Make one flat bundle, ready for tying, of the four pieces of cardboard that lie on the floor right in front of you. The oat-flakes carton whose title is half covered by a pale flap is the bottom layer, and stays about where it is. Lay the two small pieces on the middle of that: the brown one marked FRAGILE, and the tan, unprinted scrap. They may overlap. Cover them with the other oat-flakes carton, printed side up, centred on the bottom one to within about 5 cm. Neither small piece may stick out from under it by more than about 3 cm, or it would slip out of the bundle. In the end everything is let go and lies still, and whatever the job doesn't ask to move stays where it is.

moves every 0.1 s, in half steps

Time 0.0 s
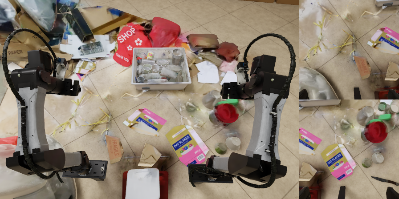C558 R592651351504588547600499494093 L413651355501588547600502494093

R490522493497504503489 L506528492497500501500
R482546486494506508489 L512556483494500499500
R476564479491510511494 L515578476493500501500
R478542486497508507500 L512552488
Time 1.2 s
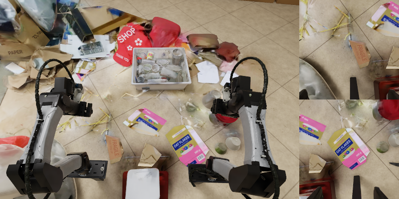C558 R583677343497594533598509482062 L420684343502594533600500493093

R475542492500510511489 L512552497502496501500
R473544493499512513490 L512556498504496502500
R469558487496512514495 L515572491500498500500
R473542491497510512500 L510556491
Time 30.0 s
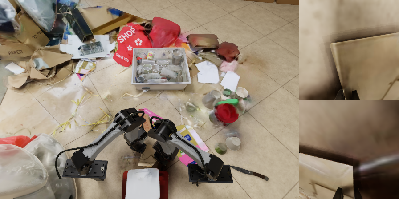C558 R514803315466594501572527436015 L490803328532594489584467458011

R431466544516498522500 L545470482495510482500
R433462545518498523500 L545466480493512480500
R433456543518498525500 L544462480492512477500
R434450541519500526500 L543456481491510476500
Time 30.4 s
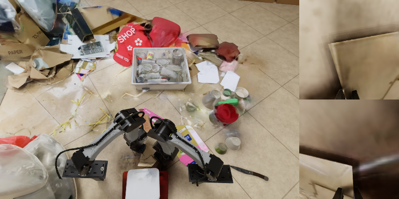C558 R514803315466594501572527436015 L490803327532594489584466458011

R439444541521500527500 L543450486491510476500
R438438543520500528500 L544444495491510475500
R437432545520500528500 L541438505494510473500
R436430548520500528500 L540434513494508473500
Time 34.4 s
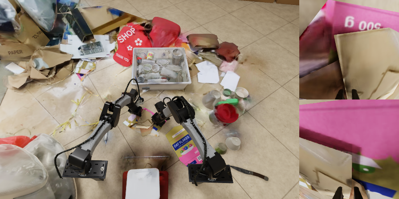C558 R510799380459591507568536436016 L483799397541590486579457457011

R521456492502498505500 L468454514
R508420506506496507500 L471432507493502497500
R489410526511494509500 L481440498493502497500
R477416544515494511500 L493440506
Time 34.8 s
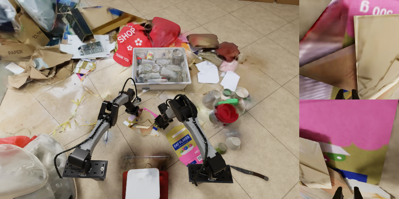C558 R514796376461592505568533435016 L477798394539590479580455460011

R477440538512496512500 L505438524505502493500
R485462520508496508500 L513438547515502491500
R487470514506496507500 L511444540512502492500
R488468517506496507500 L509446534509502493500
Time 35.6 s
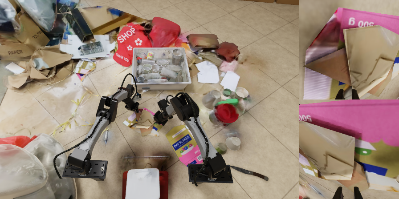C558 R511789381456589509568539438016 L479790400543589485578455457011

R500506496 L500506489
R502506494 L500508489
R502506496 L499508491
R502506496 L499508493
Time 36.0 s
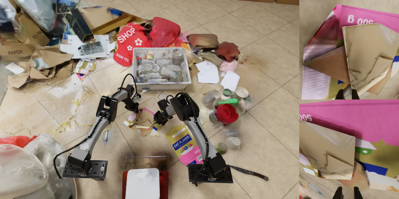C558 R511789380456589509568540438016 L479790399543589483578454457011

R502506496 L501504498
R502506496 L501504498
R502506496 L501504498
R502504496 L501504498
R502504496 L501504498
R529496489499496497500 L520496478499498502500
R557488479499492497500 L540486458499496502500
R568480479502492496500 L548476455501494503500
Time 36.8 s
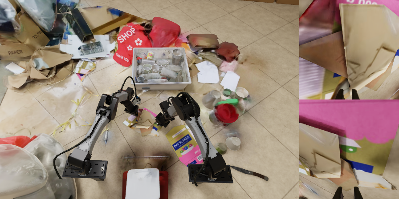C558 R517791376458591505570536438016 L478791391541589478580454462011

R568470494508482497500 L572464474510486502505
R557464505514472497500 L583466490518478503505
R548468505516466498500 L572474490515474504500
R555476493512462497500 L567486481514470508500
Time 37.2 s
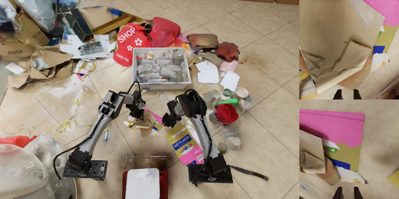C558 R528788375459591505576537447016 L489787382540589481583455466015

R561484485511460494500 L564492478513466510500
R558486481509462493500 L557494479511466509500
R561486480509460493505 L565488480513464510500
R562486483509460493505 L568486484514462508500
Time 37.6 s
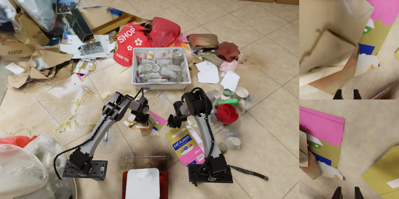C558 R538788371461592502585537462019 L498788373537592486589460476015

R558486486509462493500 L562486483513464510500
R564486484510460491500 L566486478513464510507
R567486481510458491500 L565488476511462509507
R563488481508460491500 L558488477511464509500
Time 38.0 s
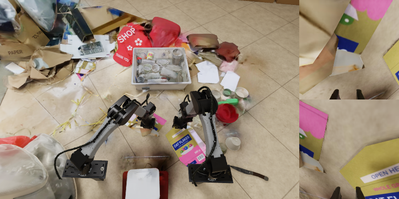C558 R548788368463593499591536478020 L508788364534594492593465487021

R567490481508460491500 L559488473511462509500
R570490480509460489500 L561488470511460509500
R565490480508462491500 L558488473511462509500
R568488479509460489506 L559488469511462509500
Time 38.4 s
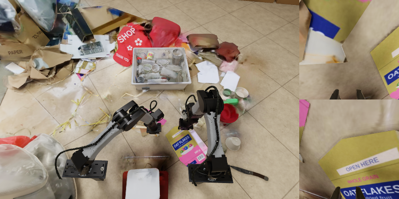C558 R558788365467594498594533495021 L518789355530595497595470499022

R570490480509458489506 L559486469510460511500
R565488480507460490500 L557486474511462509500
R570490480507460490500 L562486472511462509500
R570490478507458490500 L560490467509460510500
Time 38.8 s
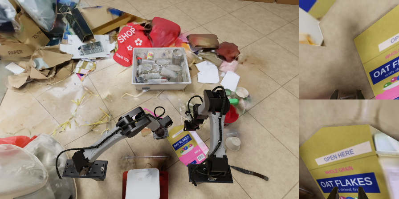C558 R567788363471596497595529511025 L527787348527596502596473510022

R567490477507460490500 L549496467508462512500
R567490477507460490500 L542506459506460516500
R566488478507460490500 L529520454505462519500
R563488479504462491500 L518532453502462520500
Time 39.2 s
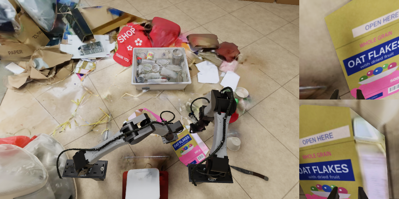C558 R579788359476597496592524530025 L542782340526596508593473524022

R545488487503470493500 L494538465502470520500
R536488487502474494500 L486536472502472520500
R530488485500476496500 L485534478505476519500
R530488485500480496500 L494530484505478518500
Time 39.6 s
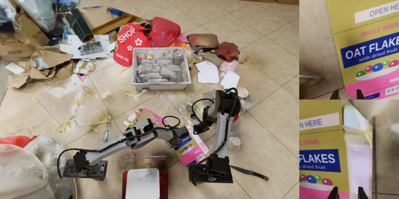C558 R585788358479598496589520541025 L545783335521597509591477534022

R530488487500482496500 L491528485506480516500
R524488489500486496500 L488528482504484515500
R519488491499488497500 L484530482504486515500
R517488492499488497500 L484532487506486516500
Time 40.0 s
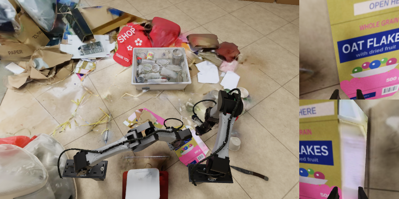C558 R589788356481598496586519547025 L548783332519598509590479539022

R518488493499490497500 L483530488507488514500
R518488493499490497500 L483530488507488514500
R514488493499492497500 L482528490507490514500
R509488493 L482530497506492511500
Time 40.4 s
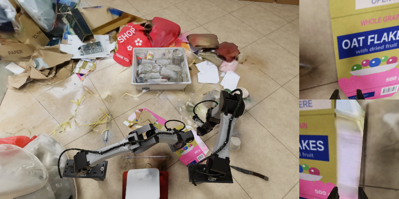C558 R591788356482598496584517551025 L550783330517598510589480542022

R504488495 L476530500506494511500
R504488500 L472530503506494511500
R504488500 L472530503506496511500
R504488500 L475530502506496511500
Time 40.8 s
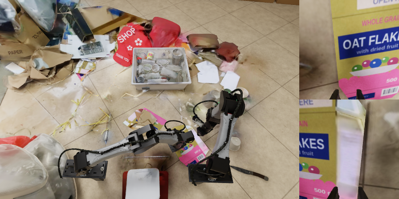C558 R591788356483598496584517552025 L549784330516598511588481543022

R503490499 L480526502507496509500
R500494496 L487516501504498506500
R498498490 L497502501
R497500492 L504496502
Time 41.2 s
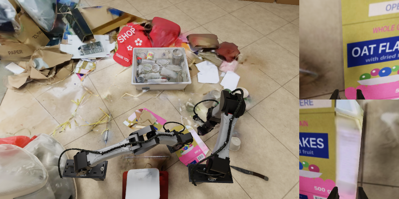C558 R591787356483598496584517552025 L547787330512598513588484544022

R498500495 L506494501
L504496500
L504496500
L504496500
L504496500
L504496500
L504496500
L504496500
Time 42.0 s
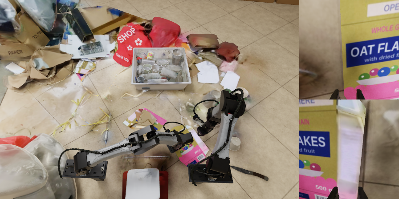C558 R591787355483598495584517552025 L547787330512598513588483544022

hold
hold
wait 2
R509512499 L479514482
R517524496500502500500 L459526465
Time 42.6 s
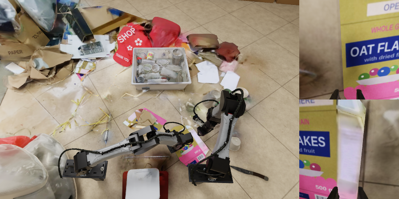C558 R591787355483598495584517552025 L547787330512598513588483544022

R523532497 L444532454500502500500
R517552496 L478526471
R504566491 L525514498504500485500
R496560485 L549498517506498481500
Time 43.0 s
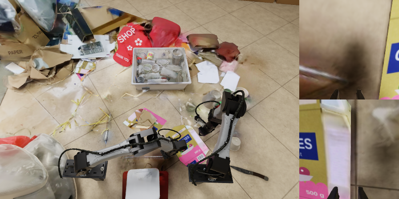C558 R595792356483598496585517550025 L538795323508599511590488542022

R494554484 L534514517504498486500
R495548491 L505534509
R497550497 L486550503
R495548491 L478550499
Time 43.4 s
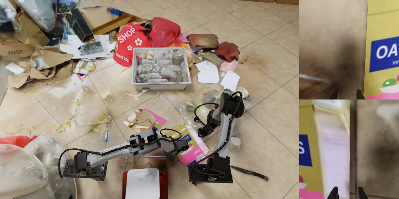C558 R595796356483598496585517550026 L541798324513598513589483542022

R496544489 L484540502
R495540487 L493530506
R496538489 L499526506
R497534488 L498522506
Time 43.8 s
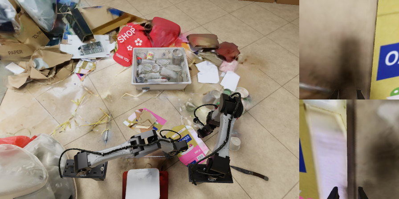C558 R595799356483598496585517550026 L541801324513598513589483542022

R495532487 L491524505
R495534487 L488526503
R495530487 L489524504
R496528485 L489520504
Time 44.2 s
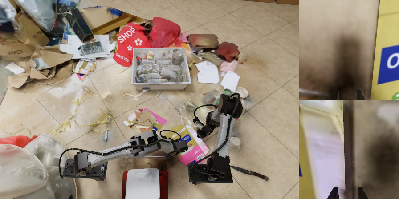C558 R595801356483598497585516550026 L542802324513598513589483542022

R494524484 L488516503
R494524484 L489514504
R494524484 L489514504
R494524484 L489514504
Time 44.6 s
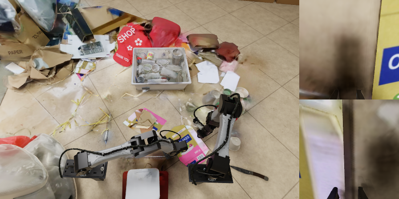C558 R595802356483598496585517550026 L541803324513598513589483542022

R494518484 L491512501
R498510490 L494510499
L496506500
L496506500
L496506500
L496506500
L496506500
L496506500
L496506500
L496506500
L496506498
L496506500
R496500500 L498502499
R491498496 L497500501
R487498494
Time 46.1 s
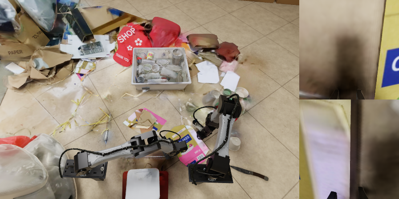C558 R594803354483598495584517551026 L541803324512598513589483542022

R482498490
R477498488
R471498485
R469498482
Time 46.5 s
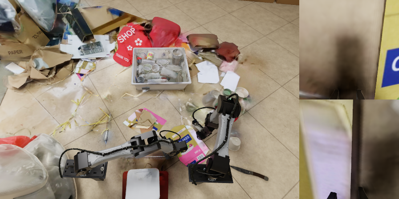C558 R594804354486599497585514551026 L541803324512598513589483542022

R463496480498502506500
R458496477496502509500
R456496481498502510500 L497500501
R453496478495502511500 L501498503
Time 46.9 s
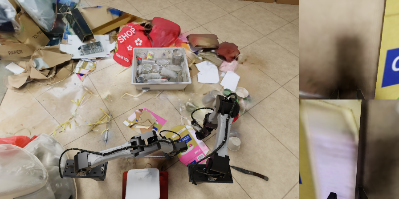C558 R593804354488599498585511552026 L541803324512598513589483542022

R452496475495504511500 L503498503
R451496472494504513500 L508498506
R452496470494502513500 L512498507
R453496469492502514500 L515498511
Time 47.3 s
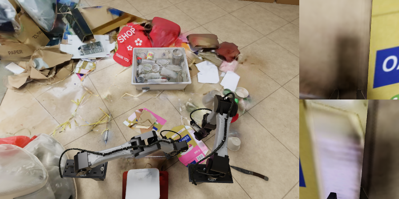C558 R591804354489599500585510552026 L543803324514598513589482542022

R451498466492502514500 L513496510500500500500
R453498467491502516500 L505496509
R452498464489502515500 L503496508
R453498462488502517500 L507494509501500503500
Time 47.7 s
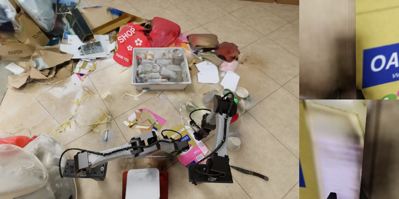C558 R590804354489599500585509551026 L545803325514598513589481542022

R451498462488502517500 L509494510
R450500459488500519500 L506492511502500501500
R449500456488500519500 L504492511
R451500457488500519500 L502492510
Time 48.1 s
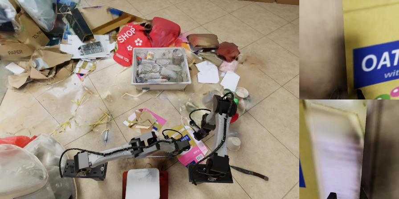C558 R589804354489599500585509551026 L547803326516598514589480542022

R451500457488500519500 L502492510
R451500457485500520500 L499492508
R451500457485500520500 L497492507
R451500457485500520500 L497492507
R450500454485500520500 L497492507
R450500454485500520500 L497492507
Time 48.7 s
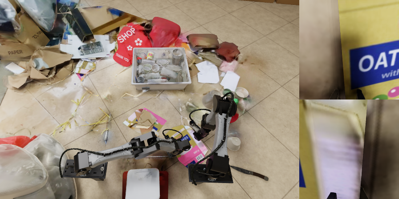C558 R589804354489599501586509551026 L547803326516598514588480542022

R450500454485500520500 L498492506
R451500457485500520500 L498492504
R451500457486500518500 L502492501
R451500457485500520500 L504492502
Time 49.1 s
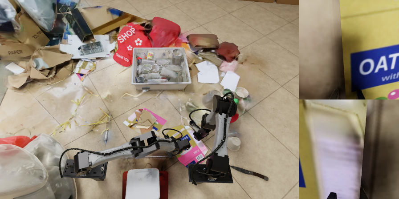C558 R589804354489599501586509551026 L547803327515598514588480543022

R451500457485500520500 L504492502
R451500457485500520500 L504494500
R450500454485500520500 L506494501
R500500500500500500500 L500500500
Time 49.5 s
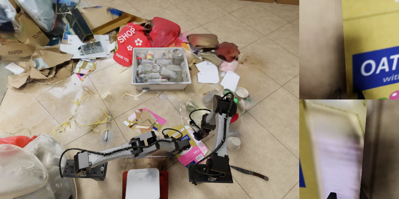C558 R589804354489599501585509551026 L546803327514598514589481542022

L500500500500500500500
R498500495
R496500494
R496500494
R496500494
R496500494
R496500494
R496500494
R497496486492502509500 L496500494497500501500
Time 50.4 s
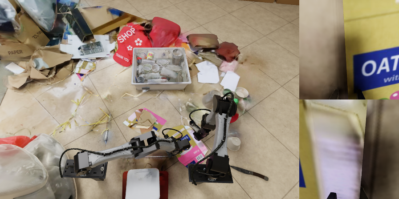C558 R589804354489599501585509551026 L546803327514598514589482542022

R498492480487502516500 L491500490
R489492476487502516500 L485500485
R481492472490502513500 L479500482
R470494469492500509500 L476500481
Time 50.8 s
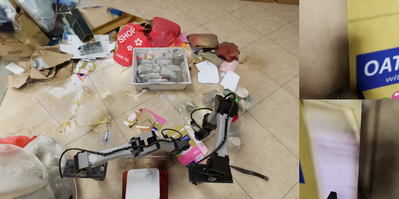C558 R590804353486599498585514550026 L545803327515598514589480542022

R467494471492500509500 L475502483
R465494476494500508500 L477502483
R460494476494500508500 L480502485
R458492477497500507500 L482502486496500505500
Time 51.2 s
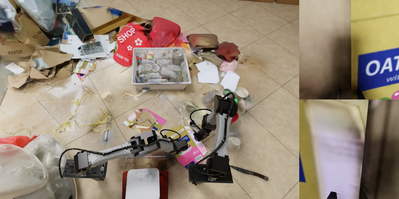C558 R589804351486599497585513551026 L544803326516598515588479542022

R456492477496502509500 L482504486495500507500
R460494476495502511500 L482504486495500507500
R464494478493504510500 L482504486495500507500
R477496483494504508500 L482506486495500507500
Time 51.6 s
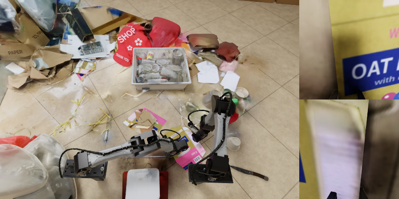C558 R586804350486599497585513552026 L544803326516598515588479542022

R486496487494504508500 L482506486495500507500
R491498490494502508500 L484506487495500507500
R490498487494502508500 L486506487496500505500
R490498487494502508500 L487506490
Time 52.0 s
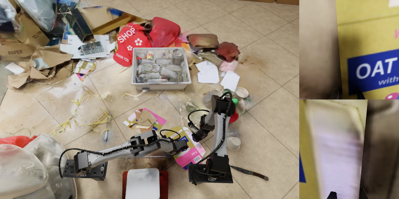C558 R586804350486599497585514551026 L542803326514598514588481543022

R488498488494502508500 L491504492
R486498487494502508500 L494504493
R488498488494502508500 L498504495
R488498488497502507500 L497504497
